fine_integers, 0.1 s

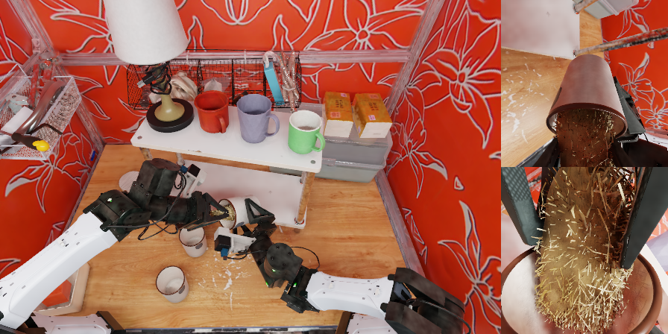R 262 -33 243, 90 44 7, 15 -45 88, 73. L 233 23 276, 21 -78 -59, -15 -62 77, 42. Camera -126 -55 882, 64 0 -76, -1 -100 -1
26200,-3315,24253,13543,13047,19199,7345,23345,2333,27557,22197,-573,3259,4160

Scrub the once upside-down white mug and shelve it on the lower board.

26183,-3338,24420,13537,12957,19253,6274,23680,2665,27057,20333,5538,-129,3158
